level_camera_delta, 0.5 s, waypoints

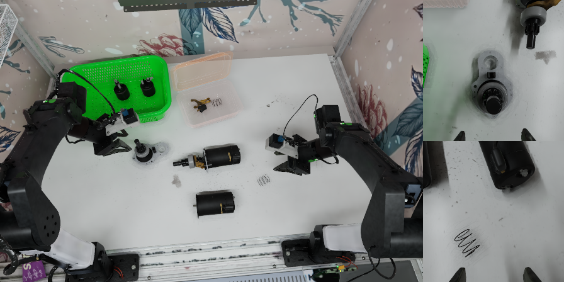R 192 760 313, -62 78 7, 14 2 99, 49. L -264 709 357, 48 86 15, 32 -1 -95, 48. Camera 847, -1 89 45, 100 1 0

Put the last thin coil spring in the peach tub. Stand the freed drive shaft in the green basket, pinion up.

R506518472501482503501 L500499500500500501501
